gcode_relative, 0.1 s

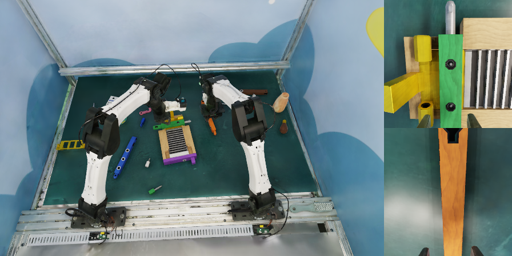R 425 -161 41, 2 1 -100, 22 -97 0, 36. L 396 43 92, 5 -26 -96, -98 -18 0, 32. Camera -196 -40 946, 54 -3 -84, -5 -100 0

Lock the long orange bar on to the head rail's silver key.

T1 G91 G1 X0.1 Y0.3 Z-2.9 A0.0 B0.0 C0.0 S36.1
T2 G91 G1 X0.0 Y0.0 Z0.0 A0.0 B0.0 C0.0 S31.2
